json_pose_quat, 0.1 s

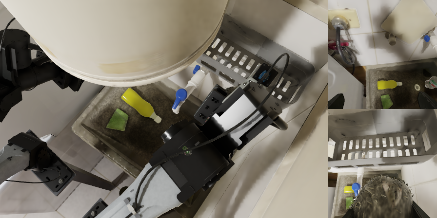R 379 -180 590, 70 12 -71, 7 -99 -9, 57. L 274 195 483, 83 -2 -55, -2 -100 -1, 92. Camera 143 -201 1124, 24 21 -95, 66 -75 0
{"right": {"position": [0.379, -0.180, 0.590], "rotation": [0.057, -0.924, -0.016, -0.377], "gripper": 0.057}, "left": {"position": [0.274, 0.195, 0.483], "rotation": [0.003, 0.881, -0.012, 0.473], "gripper": 0.092}}

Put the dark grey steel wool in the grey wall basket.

{"right": {"position": [0.420, -0.161, 0.631], "rotation": [0.093, -0.901, -0.109, -0.409], "gripper": 0.053}}
